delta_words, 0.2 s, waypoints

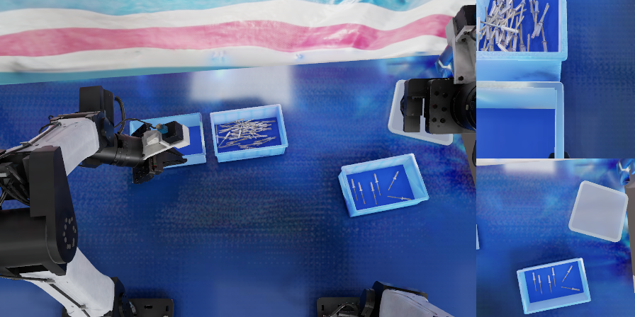R 272 539 277, 1 88 47, 100 -1 1, 95. L -126 808 297, 76 64 9, 13 -1 -99, 3. Camera 851, -1 94 35, 100 1 0

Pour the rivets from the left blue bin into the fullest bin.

R left 3 down 14 away 1 tipaway 2 cw 6 close 40 L near 2 tipnear 1 open 40
